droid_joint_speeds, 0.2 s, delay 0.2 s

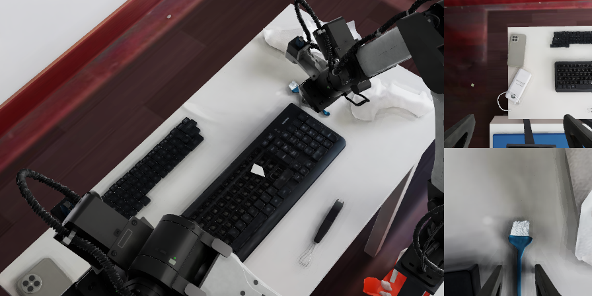R joints -20 112 52 -2 -6 -12, 387 -353 14, 47 -5 -88, -12 -99 0, 34. L joints 12 77 99 -83 5 12, 279 276 356, 47 1 -88, -1 -100 -2, 94. Camera -56 451 1204, 35 -41 -84, -76 -65 0

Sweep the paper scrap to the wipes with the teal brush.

[0.00, 0.00, -0.04, 0.09, -0.01, 0.00, 0.68, 0.00, 0.00, 0.00, 0.00, 0.00, 0.00, 0.00]
